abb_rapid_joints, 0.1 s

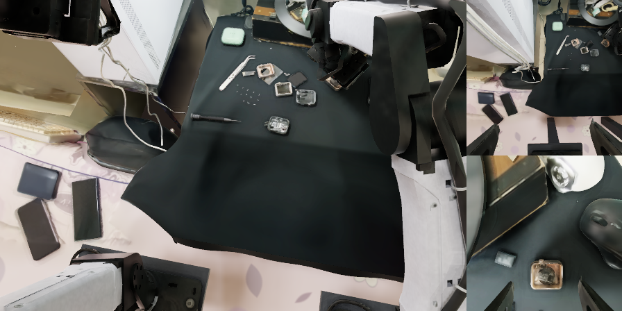R joints 18 146 106 -36 21 56, 512 -92 50, 32 -26 -91, -64 -77 0, 64. L joints 12 77 98 -85 6 12, 269 243 426, 45 -1 -89, -2 -100 0, 92. Camera 60 6 681, 32 15 -94, 18 -98 -9
T_ROB_R: MoveAbsJ [18.4,146.4,105.9,-36.3,21.0,56.1], vmax, fine, tool0;
T_ROB_R: g_MoveTo 64.1;
T_ROB_L: MoveAbsJ [12.3,76.7,97.8,-85.4,6.4,12.3], vmax, fine, tool0;
T_ROB_L: g_MoveTo 91.8;

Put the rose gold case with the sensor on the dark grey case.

T_ROB_R: MoveAbsJ [18.4,147.5,105.2,-34.3,20.5,55.7], vmax, fine, tool0;
